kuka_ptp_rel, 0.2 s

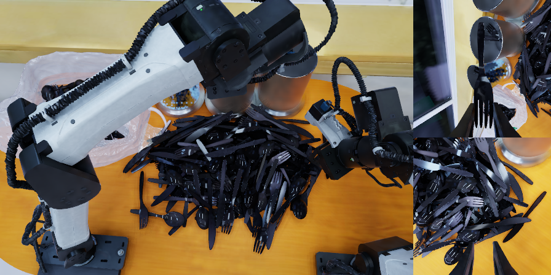R joints 16 61 42 -47 -13 -17, 222 -205 122, 32 33 -89, 60 -79 -8, 24. L joints -57 113 128 -85 -39 27, 313 21 303, 68 12 -73, -71 -17 -69, 24. Camera -67 0 729, 46 7 -88, 8 -100 -3

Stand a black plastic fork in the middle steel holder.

R: PTP_REL {A1 8.82, A2 1.92, A3 -1.57, A4 3.61, A5 2.04, A6 5.92}
R: GRIP(23.5)
L: PTP_REL {A1 2.24, A2 1.86, A3 4.67, A4 -0.84, A5 0.10, A6 10.20}
L: GRIP(18.5)
